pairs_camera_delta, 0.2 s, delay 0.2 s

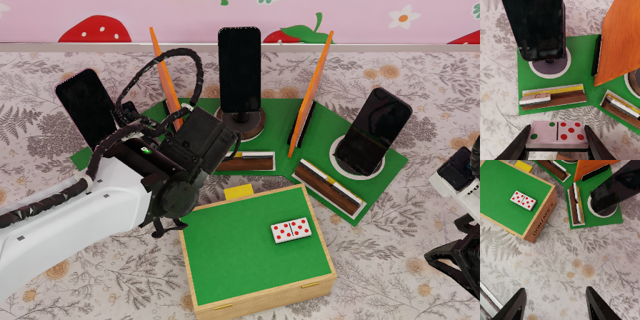R 250 97 581, -40 11 91, 73 -56 39, 62. L -131 24 745, -30 -8 95, 86 -46 23, 53. Camera 759, 0 -53 -85

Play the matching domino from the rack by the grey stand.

R: position x=-66 y=+5 z=+2 rotation rx=-5.9 ry=-6.1 rz=-8.0 grip=-14 | L: position x=+8 y=+22 z=-61 rotation rx=+10.8 ry=-1.1 rz=+12.1 grip=-11
